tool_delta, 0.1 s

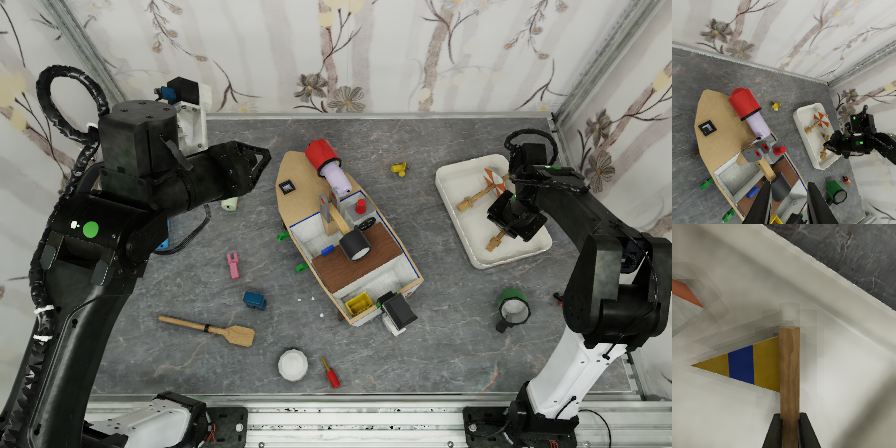R 384 823 399, 14 98 13, 71 -1 -70, 11. L -114 470 339, 53 50 68, 80 -57 -20, 26. Camera 858, 0 89 45, 100 0 0

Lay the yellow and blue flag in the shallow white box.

R501506505497501502489 L500500500500500500501
